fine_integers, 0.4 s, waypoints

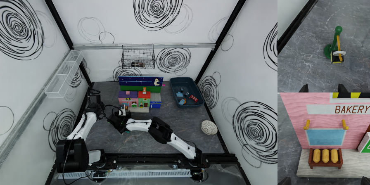R 357 175 55, 91 -3 -42, -4 -100 0, 86. L 348 370 156, 64 32 -70, 45 -89 0, 36. Camera -128 55 890, 64 0 -77, -1 -100 0
35714,17548,5518,26313,-481,16809,8559,34832,37028,15631,-26689,-6399,-11210,3599

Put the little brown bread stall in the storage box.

40357,17425,3362,26270,-471,16820,8612,34826,37021,15613,-26677,-6411,-11217,3658
